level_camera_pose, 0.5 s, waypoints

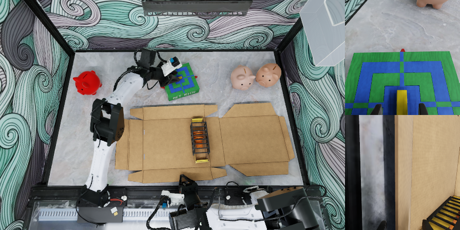R 39 855 28, -28 67 69, -4 -72 69, 33. L 14 818 504, 78 57 26, 32 0 -95, 34. Camera 893, 0 94 35, 100 0 0
R510714257472567569496428569033 L504705376578557526532500405034

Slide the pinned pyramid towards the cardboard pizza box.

R508716258470567568496428570034 L506707377578557525531499405034
